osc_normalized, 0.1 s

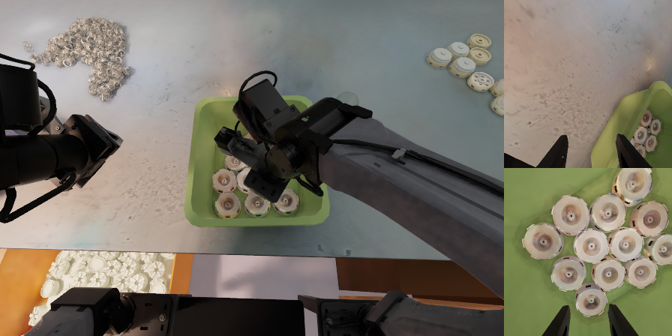R 261 -32 125, 22 18 -96, 86 -49 11, 38. L 275 257 203, 57 1 -82, 59 -70 40, 50. Camera 63 -16 578, 43 2 -90, 3 -100 -1

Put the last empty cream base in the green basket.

[0.021, -0.097, 0.083, 0.042, -0.055, -0.071, -0.09, 0.000, 0.000, 0.000, 0.000, 0.000, 0.000, -0.08]
